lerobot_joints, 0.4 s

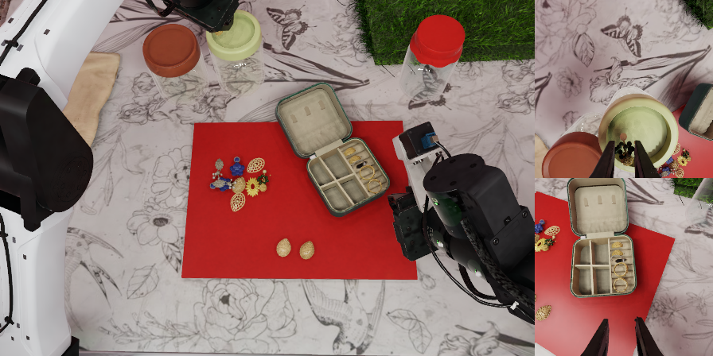R joints 41 62 25 -11 10 14, 234 -133 89, 60 32 -73, 42 -91 -5, 26. L joints -22 130 129 -71 5 13, 473 109 157, 25 -19 -95, -57 -82 1, 18. Camera -1 4 720, 39 6 -92, 2 -100 -6
{"right_j1.pos": 40.7, "right_j2.pos": 62.3, "right_j3.pos": 25.4, "right_j4.pos": -10.9, "right_j5.pos": 9.7, "right_j6.pos": 14.2, "right_grip.pos": 27, "left_j1.pos": -21.7, "left_j2.pos": 130.4, "left_j3.pos": 129.1, "left_j4.pos": -70.7, "left_j5.pos": 5.1, "left_j6.pos": 13.1, "left_grip.pos": 19}

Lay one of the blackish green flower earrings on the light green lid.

{"right_j1.pos": 40.7, "right_j2.pos": 62.3, "right_j3.pos": 25.4, "right_j4.pos": -10.9, "right_j5.pos": 9.7, "right_j6.pos": 14.2, "right_grip.pos": 27, "left_j1.pos": -21.8, "left_j2.pos": 131.4, "left_j3.pos": 130.7, "left_j4.pos": -72.0, "left_j5.pos": 4.8, "left_j6.pos": 13.1, "left_grip.pos": 27}
